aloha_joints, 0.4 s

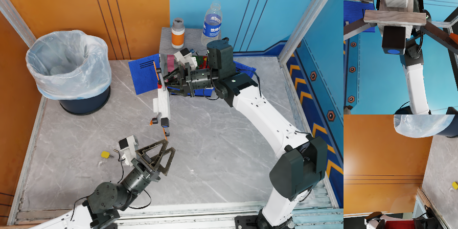R joints 23 109 98 -16 -63 60, 394 23 313, 3 98 -20, 10 -21 -97, 28. L joints -62 59 22 50 -14 -90, 199 19 294, 66 -72 22, -10 21 97, 93. Camera 2 18 860, 47 -3 -88, -5 -100 0
[-1.085, 1.028, 0.382, 0.879, -0.252, -1.577, 1.00, 0.393, 1.895, 1.713, -0.283, -1.108, 1.047, 0.30]

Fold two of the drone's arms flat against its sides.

[-1.085, 1.028, 0.382, 0.879, -0.252, -1.577, 0.99, 0.393, 1.903, 1.716, -0.292, -1.101, 1.047, 0.00]
